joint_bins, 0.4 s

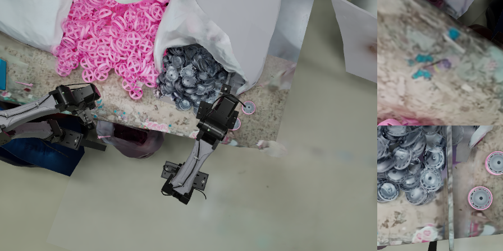R joints -13 76 99 -85 -5 -12, 269 -353 306, 46 -1 -89, 0 -100 1, 92. L joints -44 71 55 -70 -9 97, 166 194 113, 16 8 -98, -63 78 -3, 29. Camera 17 -303 1351, 16 3 -99, 30 -95 1

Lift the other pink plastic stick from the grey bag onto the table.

128 128 128 128 128 128 255 52 177 119 147 136 130 76
